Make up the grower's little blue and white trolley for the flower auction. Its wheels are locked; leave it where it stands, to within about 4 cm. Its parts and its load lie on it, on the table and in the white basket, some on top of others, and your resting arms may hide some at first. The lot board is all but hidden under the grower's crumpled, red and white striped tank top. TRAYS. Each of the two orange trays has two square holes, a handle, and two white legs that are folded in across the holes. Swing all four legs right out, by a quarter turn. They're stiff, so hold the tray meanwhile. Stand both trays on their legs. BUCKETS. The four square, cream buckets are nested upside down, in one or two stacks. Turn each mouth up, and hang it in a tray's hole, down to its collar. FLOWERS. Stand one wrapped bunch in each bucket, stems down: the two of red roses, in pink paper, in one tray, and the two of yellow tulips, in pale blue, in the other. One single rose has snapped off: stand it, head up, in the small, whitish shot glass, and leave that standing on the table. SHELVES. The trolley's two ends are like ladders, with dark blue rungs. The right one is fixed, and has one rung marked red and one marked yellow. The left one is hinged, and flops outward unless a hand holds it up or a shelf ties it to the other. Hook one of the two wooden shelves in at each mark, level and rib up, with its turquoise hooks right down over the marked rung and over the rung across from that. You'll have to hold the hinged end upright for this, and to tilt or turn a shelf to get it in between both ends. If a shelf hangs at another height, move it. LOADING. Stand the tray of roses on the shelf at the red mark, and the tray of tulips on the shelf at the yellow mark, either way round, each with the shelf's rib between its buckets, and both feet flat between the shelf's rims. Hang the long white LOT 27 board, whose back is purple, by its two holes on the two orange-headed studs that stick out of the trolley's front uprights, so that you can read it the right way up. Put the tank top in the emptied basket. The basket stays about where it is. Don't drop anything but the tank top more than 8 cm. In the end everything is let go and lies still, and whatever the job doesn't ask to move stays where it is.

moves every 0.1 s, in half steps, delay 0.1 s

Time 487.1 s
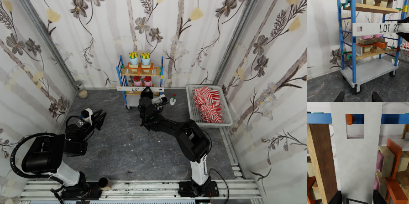C551 R490662405503501600499600499033 L425679372558490581581499442033

hold
R498506499
R498506499
R498506499
R498506499
R498506499
R498506499
R500504500
R500504504
R500502506
R502500512501498498490
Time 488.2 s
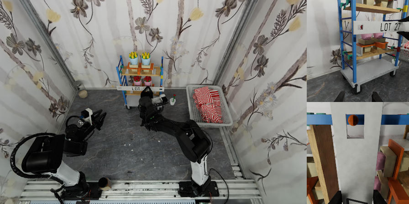C551 R491661404503501600499600499033 L425679372557490581582499442033

R504498517
R506498518
R505500515
R500504511
R497506507
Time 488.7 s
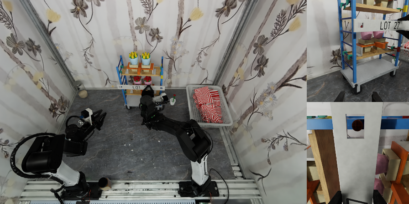C551 R492660406503501600499600499033 L425679372557490581582499442033

R497508507
R498508506
R498508506
R500508506
R500508506
R500510506
R498512504
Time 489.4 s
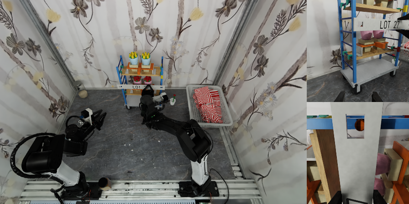C551 R492659406502500600499600500033 L425679372557490581582499442033

R497512503
R497510501
R498504499
hold
hold
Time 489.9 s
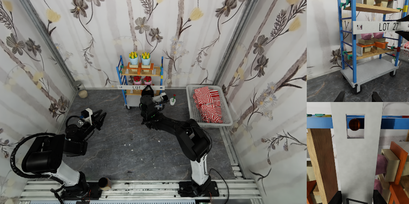C551 R491661407502501600500600499033 L425679372557490581582499442033

hold
R497500501
R497498503501498503490
R498498506501496503490
R499496508503494503490
R502496512503494503490
R504496512503496503490
R502498510
R500496506
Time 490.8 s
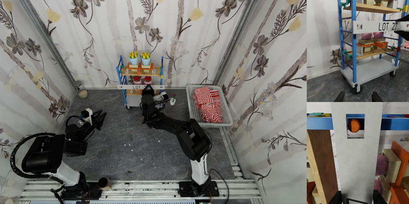C551 R492661408500501600500600499033 L425679372557490581582499442033

R498496504
R501496503
R501496503
R501496503
R501496503
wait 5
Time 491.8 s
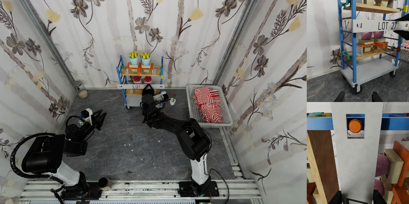C551 R491660409499500600499600500033 L425679372557490581582499442033

hold
hold
R502500501
R502500501499500497490
R502500501
R501502503
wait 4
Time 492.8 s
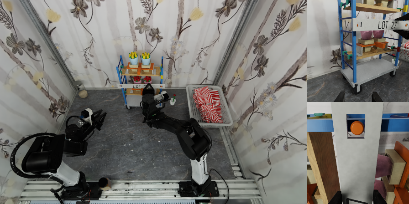C551 R492660409499500600498600500033 L425679372557490581582499442033

hold
hold
hold
hold
hold
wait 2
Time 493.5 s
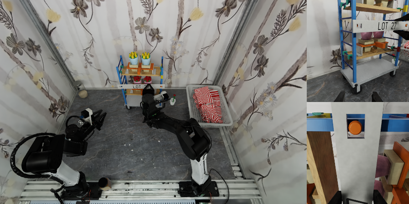C551 R492661409499500600500600500033 L425679372557490581582499442033

hold
R500500500500502500490
R502500501
R502500501500504500490
R502500501498506499490
hold
R501500498
hold
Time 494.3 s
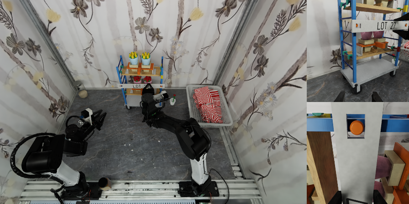C551 R492660410500501600500600499033 L425679372557490581582499442033

hold
hold
hold
R500502500
hold
R501502503502502501490
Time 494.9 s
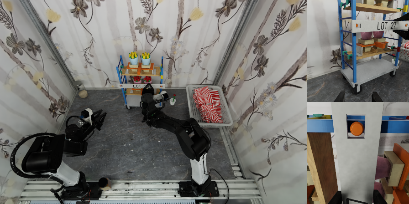C551 R492660410501501600500600499033 L425679372557490581582499442033

R500502504
R500500506502504501490
R500500506
R498500504
R497498503
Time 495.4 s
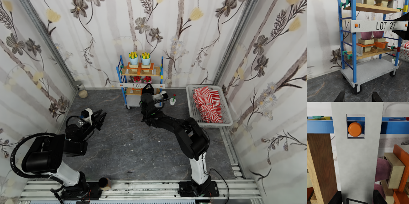C551 R492661410504501600500600499033 L425679372557490581582499442033

R495496502
R495496502
R496496500
R496496500
R496496500
R496496500
R496498500
R496496500
R497498501
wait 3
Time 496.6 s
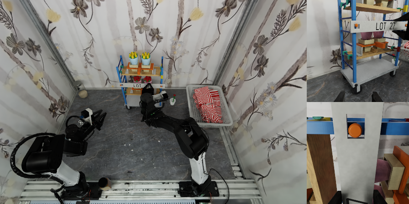C551 R492661411504501600500600499033 L425679372557490581582499442033

hold
hold
hold
hold
hold
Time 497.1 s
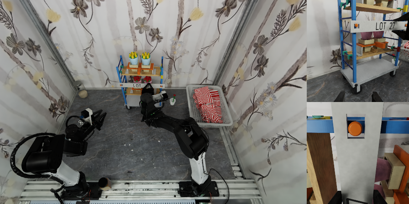C551 R492661411504500600500600500033 L425679372557490581582499442033

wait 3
R499502502
R498502504497502501490
R498502504
hold
R504502502
R504502502
